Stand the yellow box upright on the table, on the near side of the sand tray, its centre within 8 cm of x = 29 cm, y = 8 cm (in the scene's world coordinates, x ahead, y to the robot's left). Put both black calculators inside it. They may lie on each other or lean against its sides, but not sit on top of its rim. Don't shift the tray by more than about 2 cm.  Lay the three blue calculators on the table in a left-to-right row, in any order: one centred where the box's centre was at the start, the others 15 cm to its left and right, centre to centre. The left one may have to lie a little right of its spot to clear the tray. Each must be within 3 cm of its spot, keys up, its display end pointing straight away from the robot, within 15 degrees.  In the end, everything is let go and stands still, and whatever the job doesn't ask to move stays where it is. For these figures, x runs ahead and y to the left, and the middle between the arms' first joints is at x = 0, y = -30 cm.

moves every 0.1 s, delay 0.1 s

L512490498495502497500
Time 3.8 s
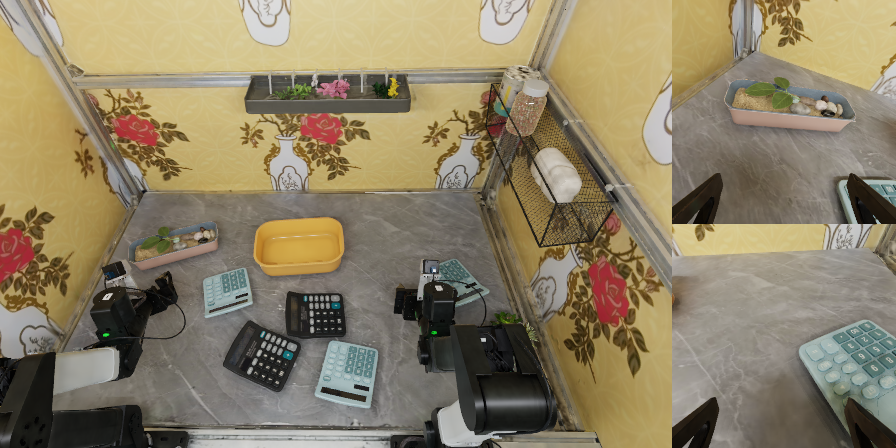C548 R549698377501548588600504496093 L385686376483533593594477525093

L523479497489504495500
L535476496486506493500
L540487493482505492500
L536513486476503492500
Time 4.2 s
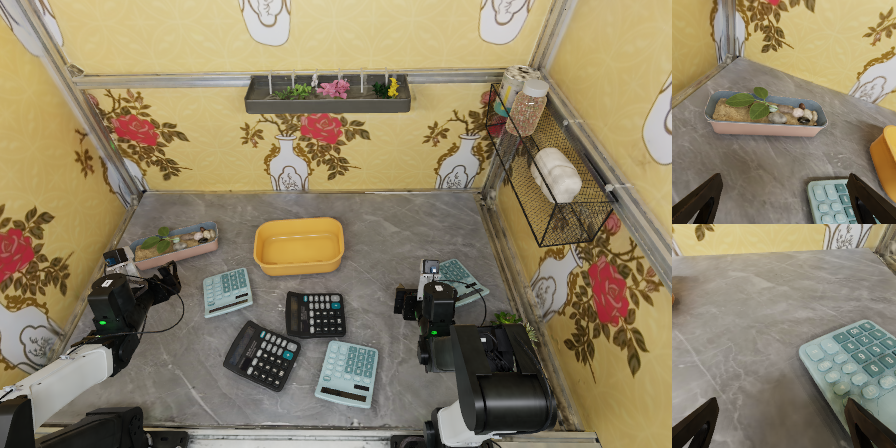C548 R549698377501548588600504496093 L395674378493536593595473518093

L535526482473502493493
L534520483476501493493
L535513486479501494500
L536512487480501494491
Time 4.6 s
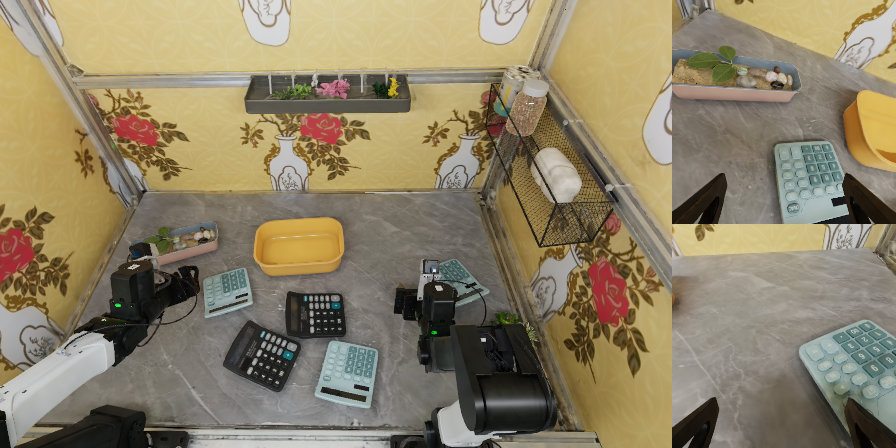C548 R549698377501548588600504496093 L409679374503556583594470517087

L536513487481501494491
L537512487481501494500
L522509490487499496500
L523508491487499496492
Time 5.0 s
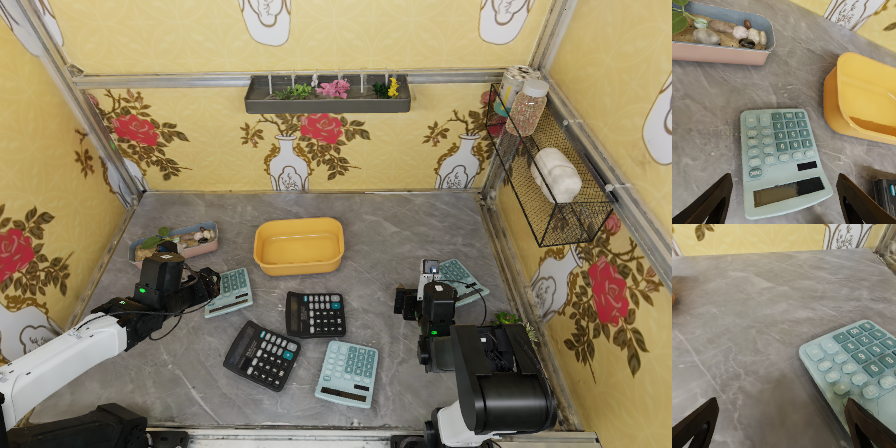C548 R549698377501548588600504496093 L423682371511569571593468517078

L527509491487500496492
L538509491485502495500
L529506493489501496500
L528507492488501495491
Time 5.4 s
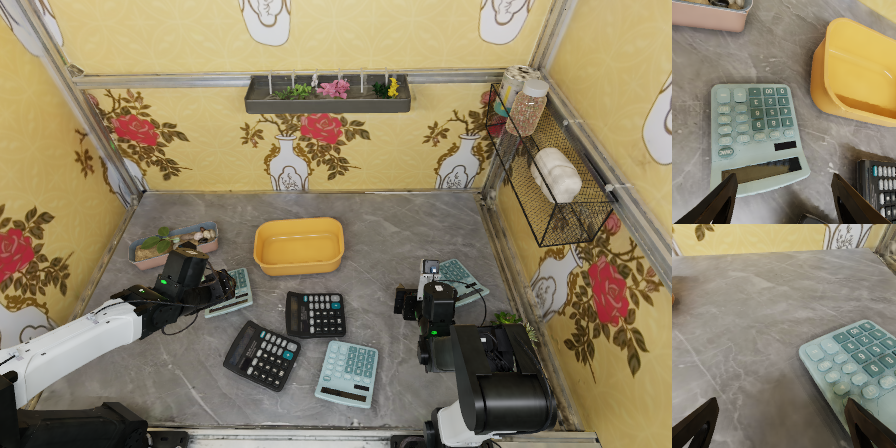C548 R549698377501548588600504496093 L433685369516577562592466518070

L531510491487502494491
L541511490485504493495
L531508491488503495500
L531509491488502495490
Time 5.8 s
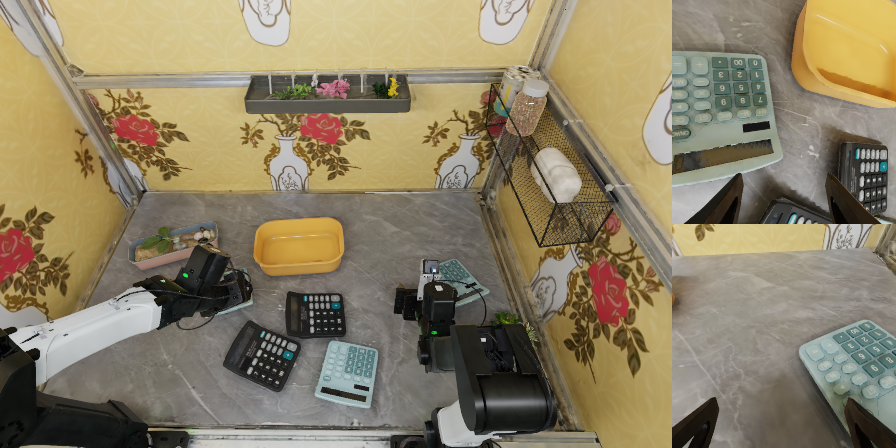C548 R549698377501548588600504496093 L443688367522582552591463519062

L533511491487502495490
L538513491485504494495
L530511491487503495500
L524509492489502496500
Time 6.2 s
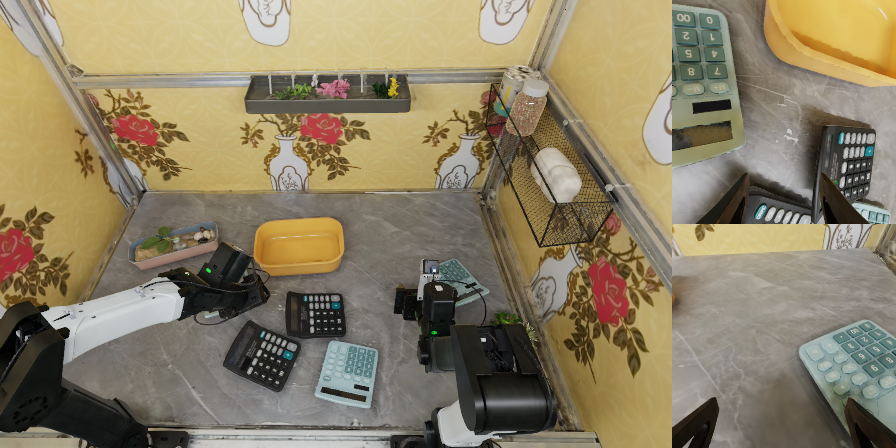C548 R549698377501548588600504496093 L454692365528586541590461520052

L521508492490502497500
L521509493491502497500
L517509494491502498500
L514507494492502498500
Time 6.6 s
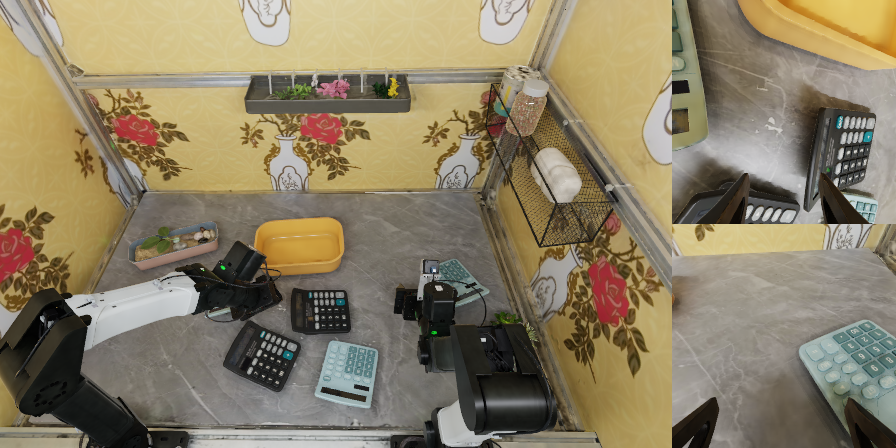C548 R549698377501548588600504496093 L460695364532588534589459521052

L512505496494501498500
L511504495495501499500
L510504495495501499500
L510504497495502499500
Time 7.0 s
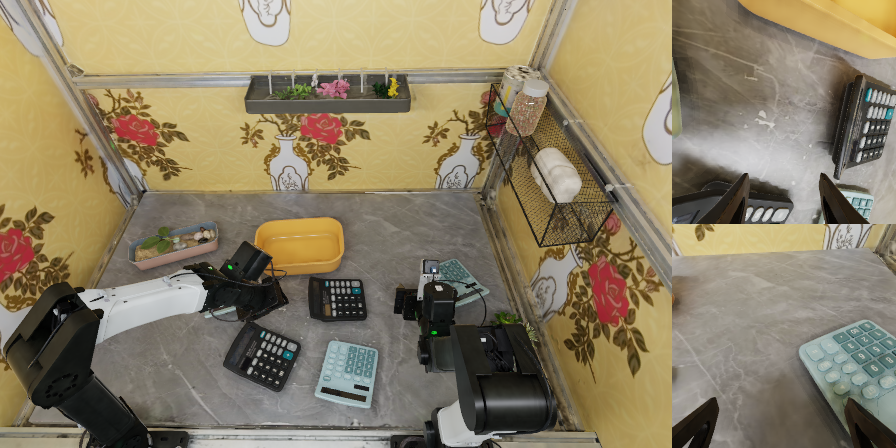C548 R549698377501548588600504496093 L463696363535589530588458522052

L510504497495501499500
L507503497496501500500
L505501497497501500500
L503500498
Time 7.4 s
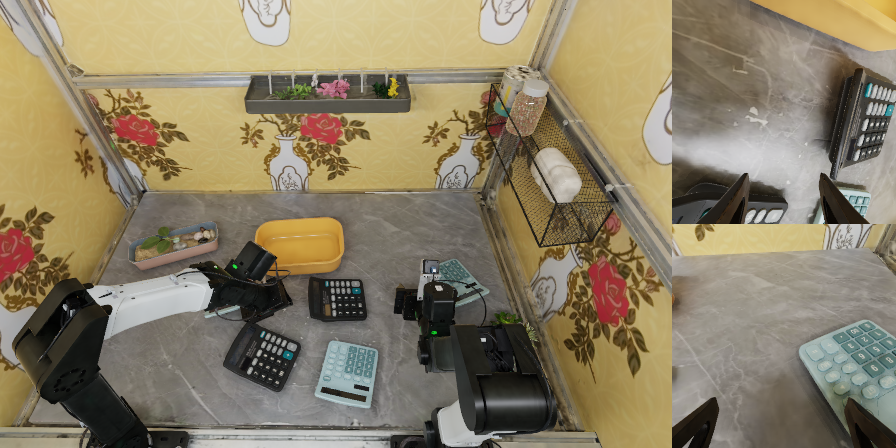C548 R549698377501548588600504496093 L465697362536589527588458522052

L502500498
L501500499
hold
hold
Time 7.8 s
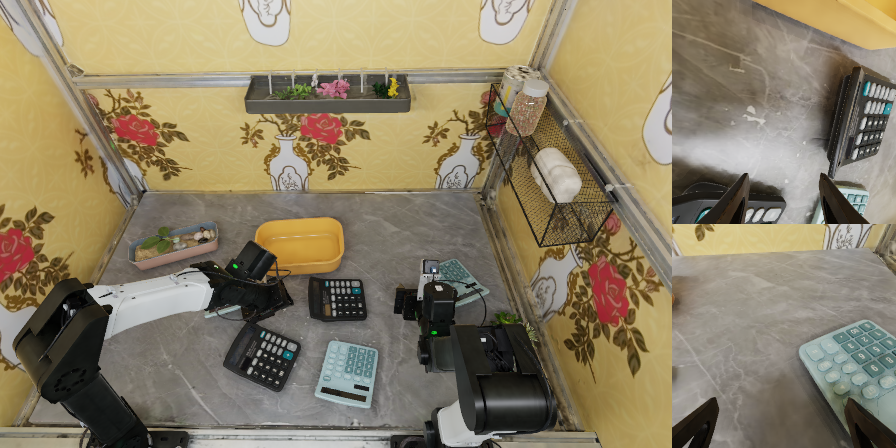C548 R549698377501548588600504496093 L465697363537589527588457522052

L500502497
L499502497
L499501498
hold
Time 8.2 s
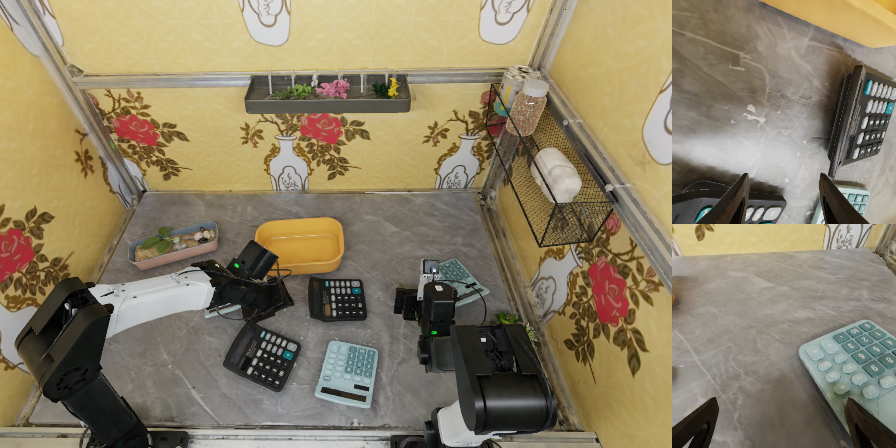C548 R549698377501548588600504496093 L465697362536590526588458522052

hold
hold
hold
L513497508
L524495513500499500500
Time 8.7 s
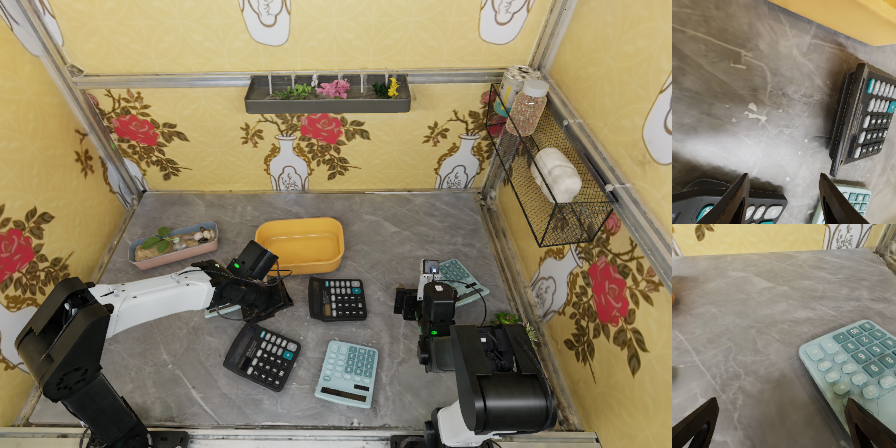C548 R549698377501548588600504496093 L466697362536590525588459523052

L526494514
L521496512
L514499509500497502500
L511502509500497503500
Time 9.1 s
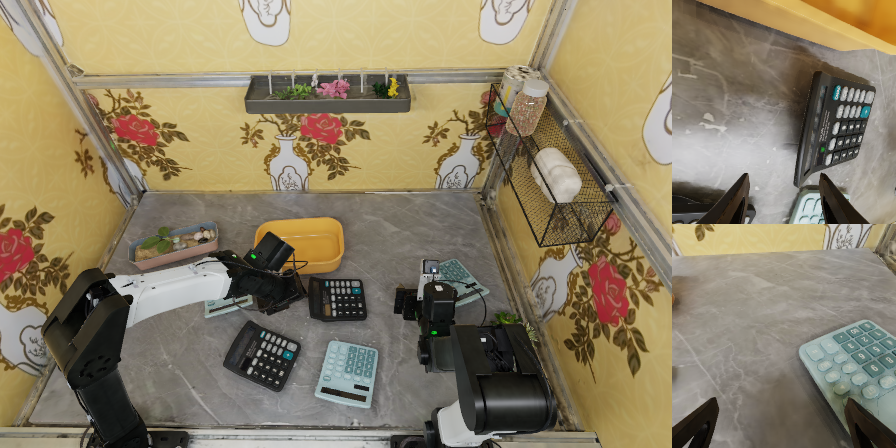C548 R549698377501548588600504496093 L475695367538589525587457522052

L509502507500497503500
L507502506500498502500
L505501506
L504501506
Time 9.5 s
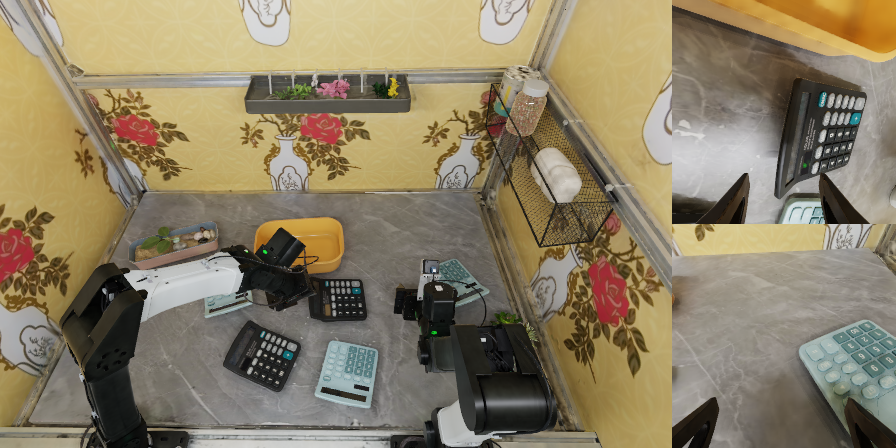C548 R549698377501548588600504496093 L479695369537589525587457523052

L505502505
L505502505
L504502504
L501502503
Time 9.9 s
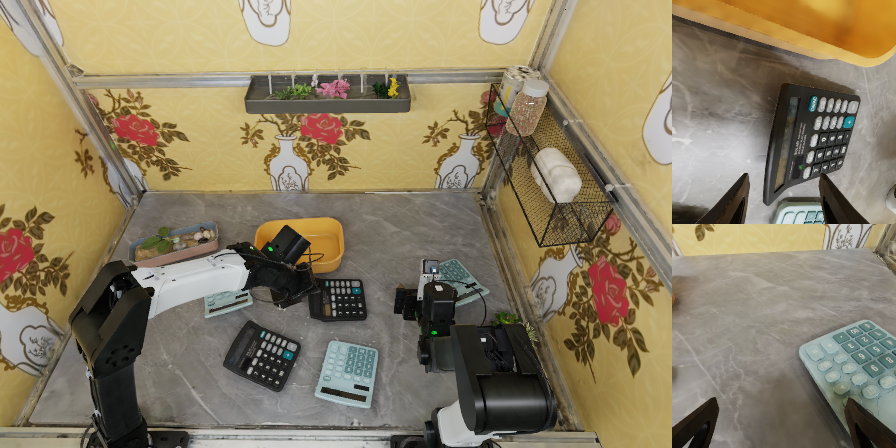C548 R549698377501548588600504496093 L482695370537589525587457523052

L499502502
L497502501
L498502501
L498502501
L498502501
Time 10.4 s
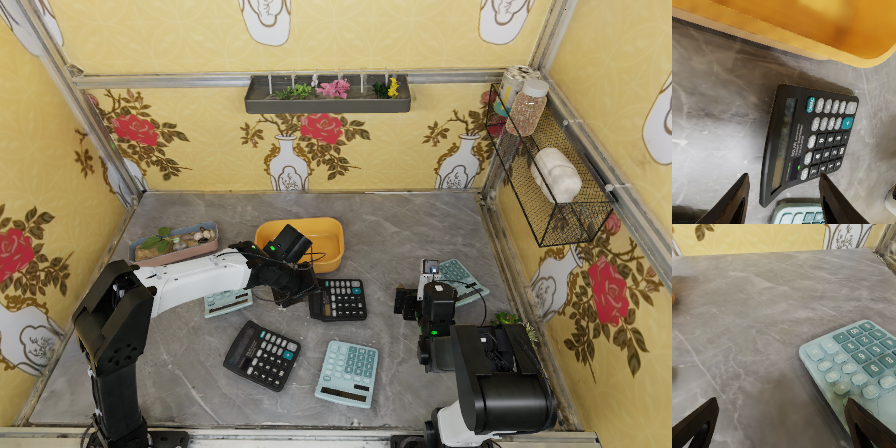C548 R549698377501548588600504496093 L482695370536590525587458524052

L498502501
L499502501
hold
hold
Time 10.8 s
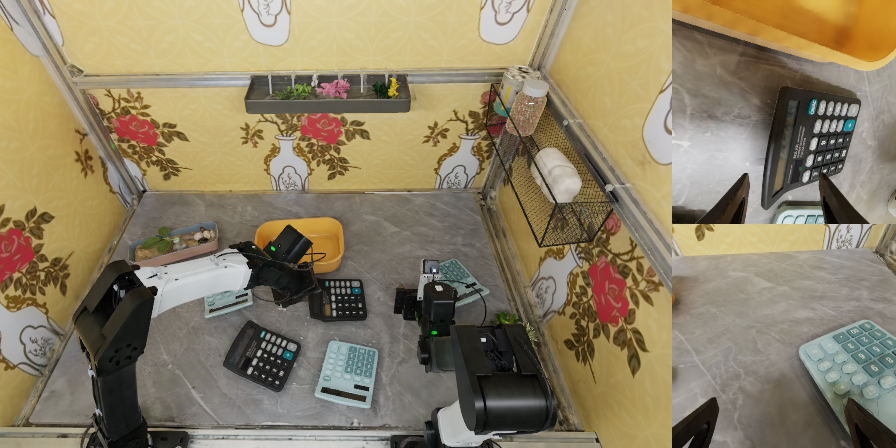C548 R549698377501548588600504496093 L482695371535590526588459524052

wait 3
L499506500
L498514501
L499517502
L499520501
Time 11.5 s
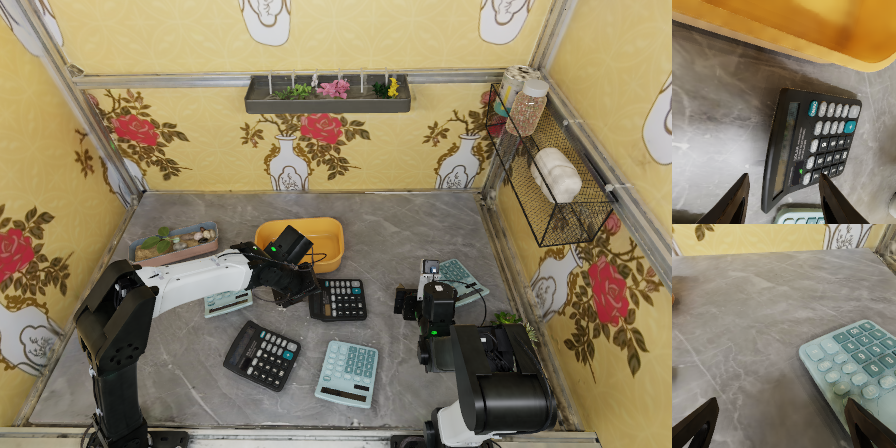C548 R549698377501548588600504496093 L482697371535590526588459524052

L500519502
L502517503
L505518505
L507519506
